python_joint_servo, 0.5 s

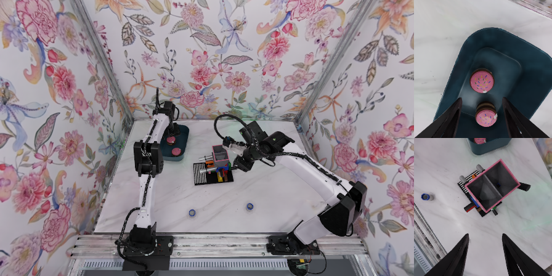R joints 37 90 88 -63 -4 -23, 286 -72 223, 29 31 -90, 85 -51 9, 55. L joints -5 144 138 -69 -5 -23, 540 275 84, 25 8 -96, 33 -94 1, 69. Camera -124 71 882, 63 -1 -77, 0 -100 1
right.servo_j([0.640, 1.576, 1.535, -1.093, -0.077, -0.404])
right.gripper.move(0.055)
left.servo_j([-0.080, 2.511, 2.402, -1.212, -0.086, -0.408])
left.gripper.move(0.069)

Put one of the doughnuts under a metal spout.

left.servo_j([-0.073, 2.544, 2.396, -1.176, -0.089, -0.405])
